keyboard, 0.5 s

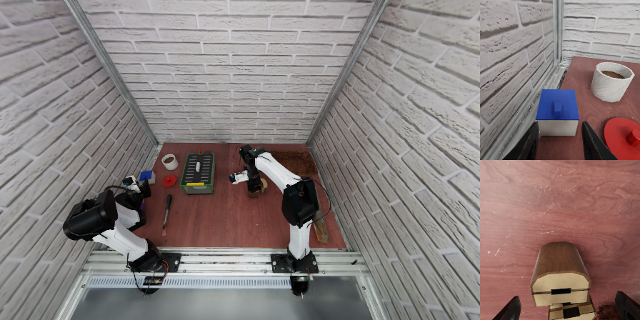R 70 701 401, -2 100 4, -15 -4 99, 94. L -535 721 411, -25 16 95, 97 -1 26, 46. Camera 810, 1 78 62, 100 -1 0

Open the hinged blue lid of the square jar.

L> a10 f10 w21
